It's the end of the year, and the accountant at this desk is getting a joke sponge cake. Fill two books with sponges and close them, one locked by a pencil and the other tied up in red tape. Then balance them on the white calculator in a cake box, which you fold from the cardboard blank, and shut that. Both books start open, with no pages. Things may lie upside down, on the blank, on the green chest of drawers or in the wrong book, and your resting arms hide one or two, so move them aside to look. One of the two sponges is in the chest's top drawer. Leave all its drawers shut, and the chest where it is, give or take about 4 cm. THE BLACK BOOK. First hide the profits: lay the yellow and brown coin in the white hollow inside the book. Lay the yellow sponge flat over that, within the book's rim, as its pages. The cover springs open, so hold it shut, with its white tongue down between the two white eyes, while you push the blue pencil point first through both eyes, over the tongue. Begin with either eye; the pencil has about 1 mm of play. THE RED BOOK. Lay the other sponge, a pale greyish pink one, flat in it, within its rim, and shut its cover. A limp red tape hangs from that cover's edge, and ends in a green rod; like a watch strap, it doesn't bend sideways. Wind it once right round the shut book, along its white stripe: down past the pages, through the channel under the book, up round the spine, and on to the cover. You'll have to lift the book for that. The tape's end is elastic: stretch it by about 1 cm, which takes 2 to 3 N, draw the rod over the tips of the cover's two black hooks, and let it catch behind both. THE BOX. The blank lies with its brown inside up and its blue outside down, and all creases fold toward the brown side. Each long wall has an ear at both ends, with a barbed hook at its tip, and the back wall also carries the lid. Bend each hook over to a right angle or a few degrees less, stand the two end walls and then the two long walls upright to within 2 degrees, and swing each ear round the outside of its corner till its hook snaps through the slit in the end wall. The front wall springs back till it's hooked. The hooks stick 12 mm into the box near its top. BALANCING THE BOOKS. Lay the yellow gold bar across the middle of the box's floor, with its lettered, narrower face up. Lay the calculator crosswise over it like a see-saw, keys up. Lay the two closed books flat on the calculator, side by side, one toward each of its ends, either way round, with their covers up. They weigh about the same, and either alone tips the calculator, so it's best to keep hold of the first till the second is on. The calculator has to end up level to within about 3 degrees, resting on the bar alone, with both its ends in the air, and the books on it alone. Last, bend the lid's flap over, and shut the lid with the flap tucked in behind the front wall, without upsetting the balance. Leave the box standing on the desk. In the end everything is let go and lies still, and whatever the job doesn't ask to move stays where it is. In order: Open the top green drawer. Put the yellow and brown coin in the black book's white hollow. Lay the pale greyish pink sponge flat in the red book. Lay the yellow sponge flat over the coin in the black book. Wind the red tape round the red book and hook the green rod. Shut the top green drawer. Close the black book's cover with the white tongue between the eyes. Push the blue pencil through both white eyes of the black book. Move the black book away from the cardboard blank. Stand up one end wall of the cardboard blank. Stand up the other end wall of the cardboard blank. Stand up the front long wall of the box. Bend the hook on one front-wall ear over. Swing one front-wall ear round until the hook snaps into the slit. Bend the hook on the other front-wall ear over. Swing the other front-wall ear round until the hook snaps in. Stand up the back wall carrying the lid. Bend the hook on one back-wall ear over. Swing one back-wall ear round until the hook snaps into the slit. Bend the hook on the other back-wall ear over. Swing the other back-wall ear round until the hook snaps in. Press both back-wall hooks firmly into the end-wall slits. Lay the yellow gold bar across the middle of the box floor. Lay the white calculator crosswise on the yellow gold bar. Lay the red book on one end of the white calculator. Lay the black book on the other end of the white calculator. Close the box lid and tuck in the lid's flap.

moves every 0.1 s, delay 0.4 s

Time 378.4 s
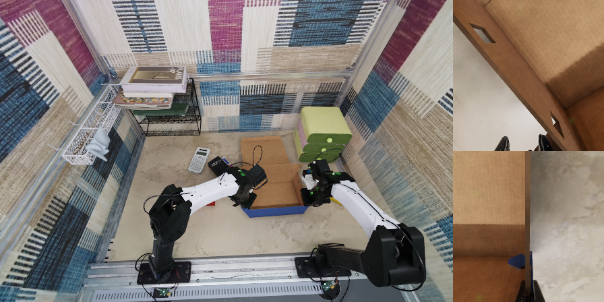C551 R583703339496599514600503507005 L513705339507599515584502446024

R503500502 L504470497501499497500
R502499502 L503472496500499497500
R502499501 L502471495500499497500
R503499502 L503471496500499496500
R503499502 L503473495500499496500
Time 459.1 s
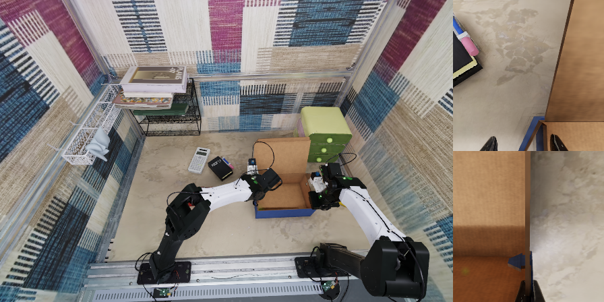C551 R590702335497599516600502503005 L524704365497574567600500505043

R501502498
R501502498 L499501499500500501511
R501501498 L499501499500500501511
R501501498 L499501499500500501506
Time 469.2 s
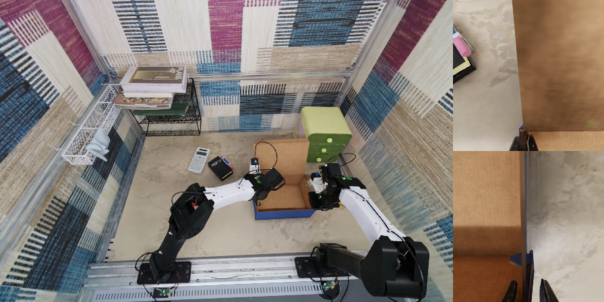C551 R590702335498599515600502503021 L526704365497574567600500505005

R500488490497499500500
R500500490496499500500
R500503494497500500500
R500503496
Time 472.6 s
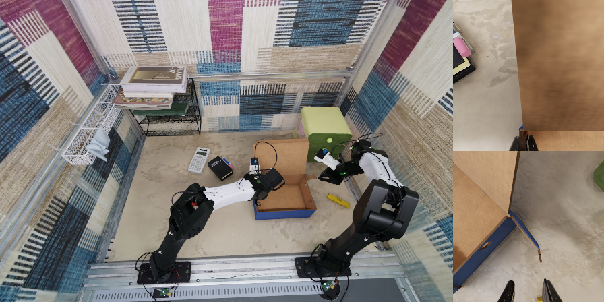C551 R603693366460587527568509573026 L526704365497574567600500505005

R495494500502498502500
R496494500
R496494500
R496494500
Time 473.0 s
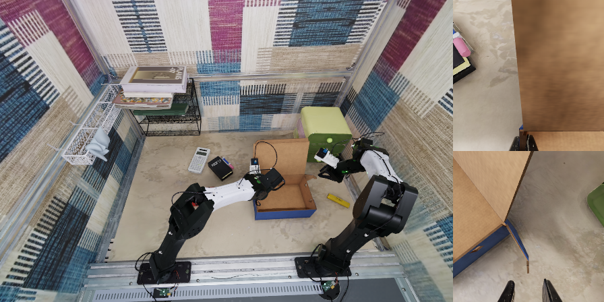C551 R603693369455584529558503581026 L526704365497574567600500505005

R496494500
R496494500
R496494501
R497495501
R498495502
R499495502
R499495502
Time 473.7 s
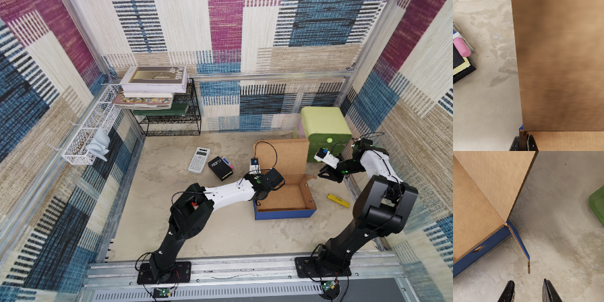C551 R602692368454584529558503581026 L526704365497574567600500505005

R500496502
R500496502
R500496502
R499496502
R499496502
R500496502
R500496502
R500508501500498500500
R500519501499497500500
R500520501
R501527501
R502528502
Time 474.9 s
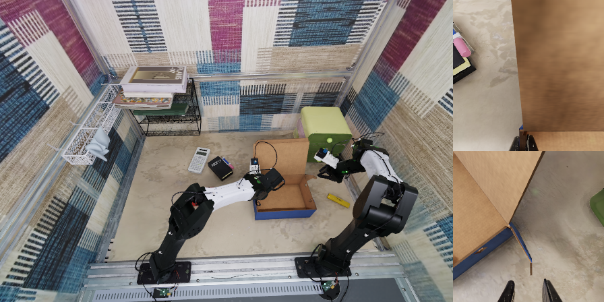C551 R602692368453584529557504582026 L526704365497574567600500505005

R502523503
R502521504
R502519504
R501519503
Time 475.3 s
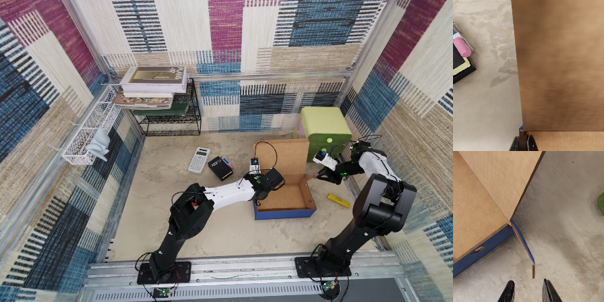C551 R601696368453584527556505583026 L526704366497574567600500505005

R501519502
R501516502
R502512502
R501510502
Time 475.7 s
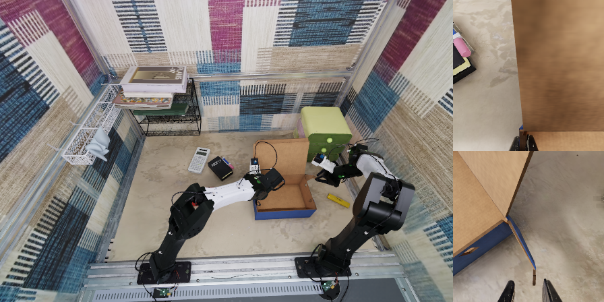C551 R601701368453584527555504583026 L526704366497574567600500505005

R501504503
R501499503500500500500
R501500503
R501500503
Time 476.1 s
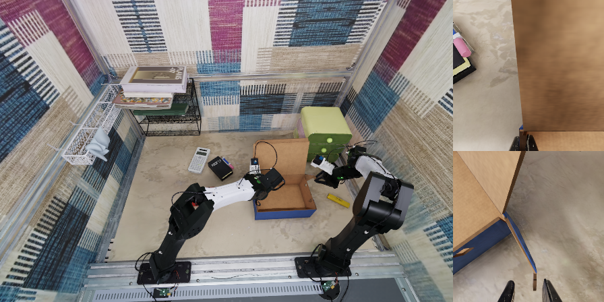C551 R601703368453584528555504583026 L526704366497574567600500505005

R501500503
R501500503
R502500503
R501500503
R501501502
R500502501
R501502500
R501502501
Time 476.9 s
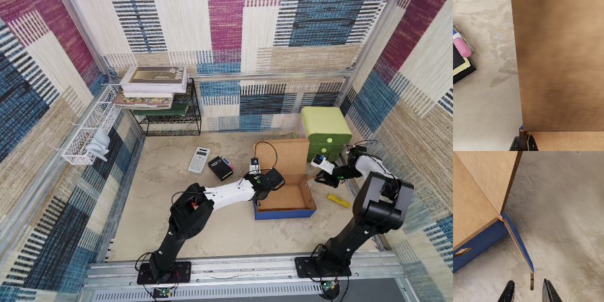C551 R602702368453584528555503583026 L526704366497574567600500505005

R501502501
R500502501
R500502501
R500503501499500501474
R500503501499500501474
R500503501499500501491
R500503501
R500502501
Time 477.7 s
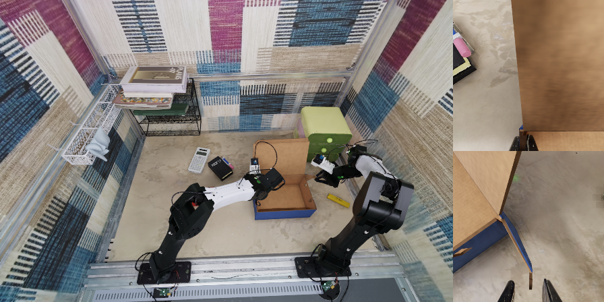C551 R602702368453584528555503583017 L526704366497574567600500505005

R500502500
R500502500
R500502500
R500502500
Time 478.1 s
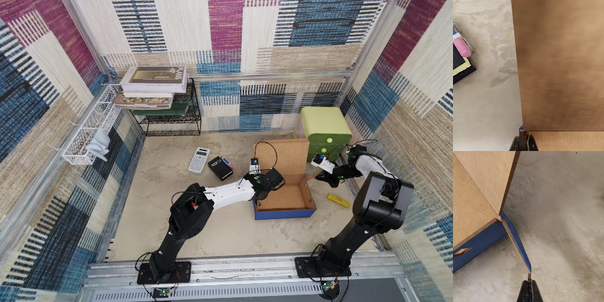C551 R602702368453584528555503583002 L526704366497574567600500505005

R499502500
R499502500
R499502500
R500502500
R500502500
R500502500
R499502500
R499502500
R500502500
R500502500
R500501498500509499499
R500500496501517497499
R500500494501524497499
R502499495501527497499
R502499499501528497499
R503499501501529497499
